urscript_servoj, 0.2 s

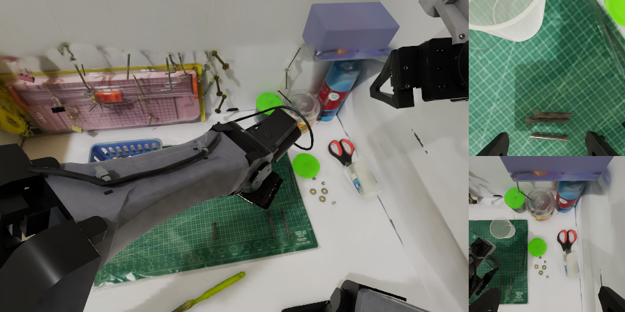R joints -25 76 96 -79 -13 -22, 279 -317 309, 55 0 -84, 0 -100 0, 92. L joints -54 114 81 -39 -4 -15, 274 -116 46, 25 -20 -95, -63 -78 0, 71. Camera 50 -14 558, 50 -14 -85, -16 -98 6
servoj([-0.4425, 1.3245, 1.6789, -1.3837, -0.2243, -0.3784]) # right
rq_move(0) # right
servoj([-0.9356, 1.9810, 1.4148, -0.6750, -0.0716, -0.2543]) # left
rq_move(57) # left

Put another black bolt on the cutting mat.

servoj([-0.9334, 2.0356, 1.4119, -0.6461, -0.0630, -0.2461]) # left
rq_move(58) # left
